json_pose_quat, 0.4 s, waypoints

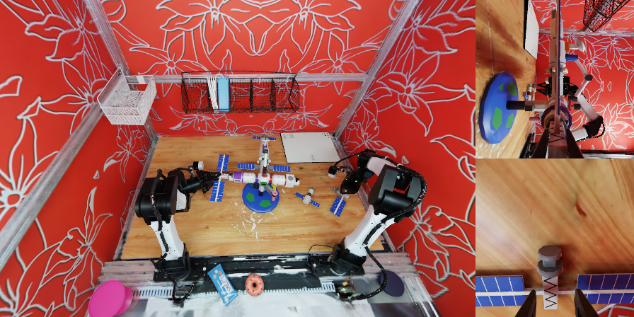R 324 -447 41, 8 6 -99, 76 -65 2, 38. L 348 164 146, 39 -92 0, 2 1 100, 16. Camera -148 96 863, 64 -2 -77, -3 -100 1
{"right": {"position": [0.324, -0.447, 0.041], "rotation": [0.013, -0.907, -0.417, -0.049], "gripper": 0.038}, "left": {"position": [0.348, 0.164, 0.146], "rotation": [0.696, 0.690, 0.148, 0.132], "gripper": 0.016}}

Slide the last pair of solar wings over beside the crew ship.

{"right": {"position": [0.322, -0.442, 0.023], "rotation": [0.018, -0.907, -0.417, -0.046]}, "left": {"position": [0.349, 0.164, 0.147], "rotation": [0.697, 0.689, 0.149, 0.132], "gripper": 0.000}}
